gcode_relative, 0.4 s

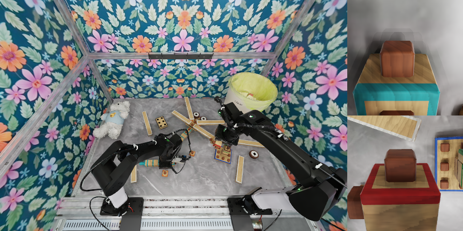R 268 -176 201, 21 11 -97, -37 -91 -19, 31. L 208 104 20, -2 1 -100, -100 -3 2, 51. Camera -46 62 799, 62 0 -78, 0 -100 0

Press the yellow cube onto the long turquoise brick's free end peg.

T1 G91 G1 X0.0 Y0.0 Z0.0 A0.0 B0.0 C0.0 S19.6
T2 G91 G1 X-0.2 Y-0.3 Z-0.6 A0.0 B0.0 C0.0 S51.6
